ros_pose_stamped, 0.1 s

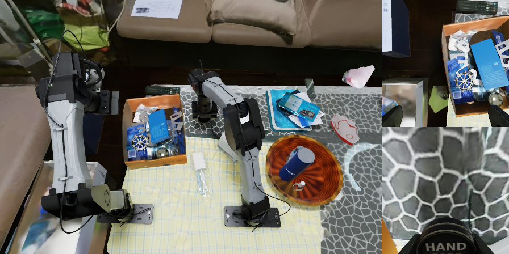R 392 -56 55, 3 -2 -100, 6 -100 2, 53. L 269 274 307, 48 1 -88, 1 -100 0, 92. Camera -162 -22 899, 52 2 -86, 3 -100 -1
right_pose: {position: {x: 0.3918, y: -0.0560, z: 0.0545}, orientation: {x: 0.999, y: 0.029, z: 0.013, w: 0.010}}
right_gripper: {position: 0.0534}
left_pose: {position: {x: 0.2694, y: 0.2742, z: 0.3071}, orientation: {x: -0.969, y: -0.005, z: -0.246, w: 0.003}}
left_gripper: {position: 0.0922}

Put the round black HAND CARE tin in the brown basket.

right_pose: {position: {x: 0.4069, y: -0.0666, z: 0.1275}, orientation: {x: 0.997, y: -0.032, z: 0.073, w: -0.003}}
right_gripper: {position: 0.0397}
